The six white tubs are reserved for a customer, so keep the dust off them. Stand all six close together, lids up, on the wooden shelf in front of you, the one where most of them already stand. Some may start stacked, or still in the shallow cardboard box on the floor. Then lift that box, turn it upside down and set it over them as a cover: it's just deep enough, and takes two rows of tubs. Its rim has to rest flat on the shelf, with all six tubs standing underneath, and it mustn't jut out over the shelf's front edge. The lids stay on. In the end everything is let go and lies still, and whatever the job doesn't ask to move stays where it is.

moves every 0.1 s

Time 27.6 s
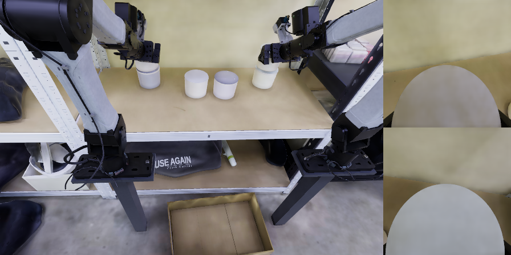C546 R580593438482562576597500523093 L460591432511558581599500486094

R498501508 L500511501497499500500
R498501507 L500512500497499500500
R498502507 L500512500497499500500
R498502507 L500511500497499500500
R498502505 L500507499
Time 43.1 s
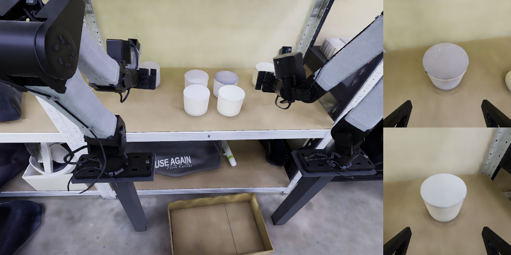C546 R579603417511539592599499488093 L458601411511550586599500488094

hold
hold
hold
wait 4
R499504512 L502506514
R499510524 L503512527
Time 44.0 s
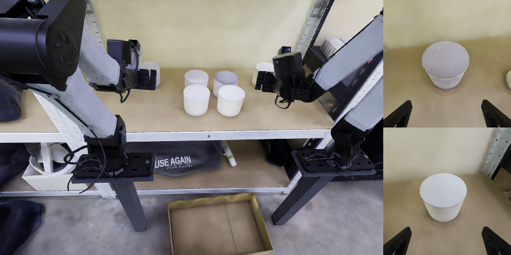C546 R580604419513540591599498487093 L458604412511553584599500488094

R499513532 L504514538
R497510533502497502500 L505506545506500500500
R494503531504496503500 L506498547510500500500
R494499527505495503500 L506496542510500499500
R494500524505495503500 L506496535509500499500
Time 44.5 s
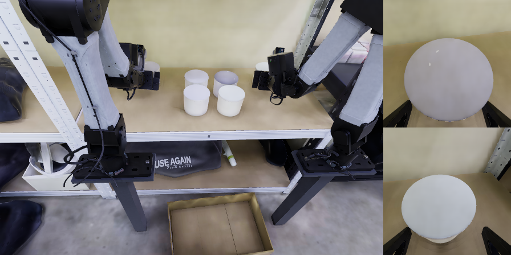C546 R581610429515541590599497485093 L459613425510556582599500488094

R495501521504495503500 L506496529508500500500
R495501519503496502500 L506497525507500500500
R496499517503496502500 L505498521506500500500
R497499513503497501500 L505497517505500500500
R497500511503497501500 L505496512505500500500
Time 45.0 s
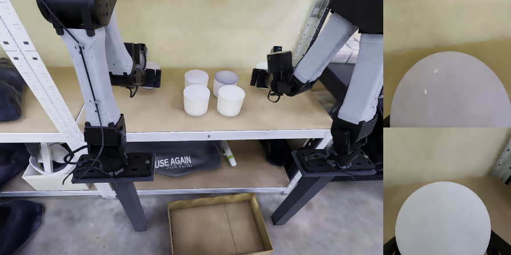C546 R581612435513541590599498486093 L459614431511554584599500487094

R498501510503497501500 L505495509505500500500
R498501511502497501500 L505495507504500500500
R498500512502497501500 L504495507504500500500
R498500511502497501500 L504496507504500500500
R498501507502497501500 L504496507504500500500
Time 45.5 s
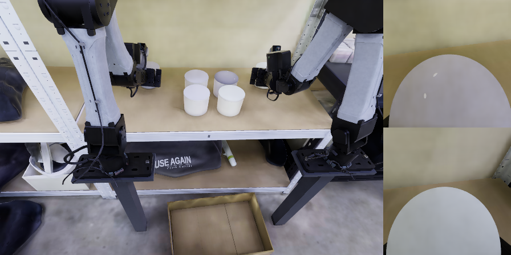C546 R581612438513540591599498487093 L459614432511552585599500487094

R497501504502497501500 L504496506503499500500
R497500503502497501500 L502497504
R497499503502498501500 L500498502
R497499503502498501500 L498500501
R497499503502498501500 L498502499
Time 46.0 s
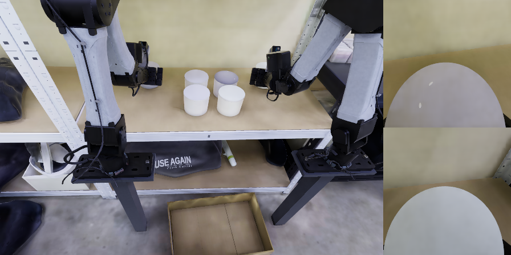C546 R581613439513540591599498487093 L460612434511550586599500487094

R497499502502498501500 L499502499
R498498502
R499498501
hold
hold
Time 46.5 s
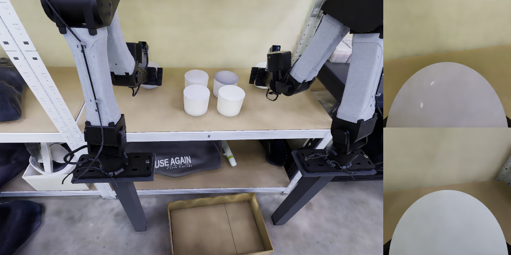C546 R580612439511538592599500489093 L460612434510550586599500488094

R500502499
R500502499
R501502499
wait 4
R500501499499500500478 L500501499500501500478
R500501499499500500478 L500501499500501500478
R500501499499500500483 L500501499500501500484
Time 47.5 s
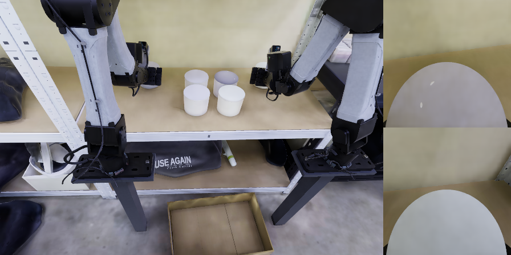C546 R580612439511539592599500488089 L460612434510550586599500488088

R500501499499500500483 L500501499500501500485
R500501499499500500483 L500501499500501500485
R500490499 L500490499
R500479499 L500479499
R500480499 L500480499
R500481501 L501481500
R499482504504500502490 L501481504
R498482505505500502490 L501481505504500500490
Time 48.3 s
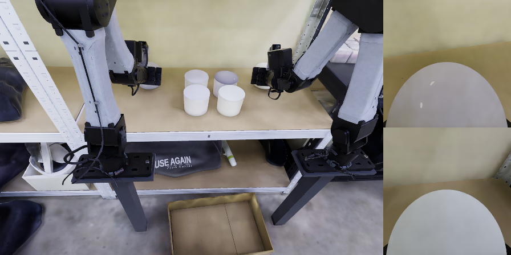C546 R581612438511543590599497489089 L460612432510553584599500488088

R498482505505500502490 L501481505504500500490
R498481505505501502490 L501481505504500500490
R499482505505501502490 L500482506504500499490
R498483506506501502490 L500482508505500499490
R498485506506501502490 L500483509506500499490
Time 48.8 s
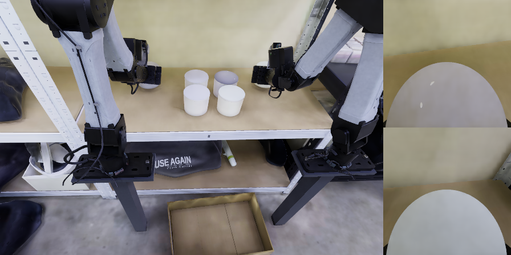C546 R581610438511543590599497490089 L460611432510554583599500488088

R499488506505501502490 L502486508506501500490
R499489505505501502490 L501491505504501500490
R499490505504501501490 L501493504503500500490
R499491504504501501490 L501493504503500500490
R500493503503501501490 L501493504503500500490
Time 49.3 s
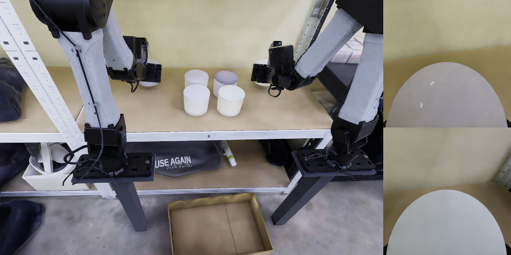C546 R580608439510541591599499489089 L460609433510553584599500488088

R500495502 L500495503
R501498501 L500496502
L500497502
hold
hold
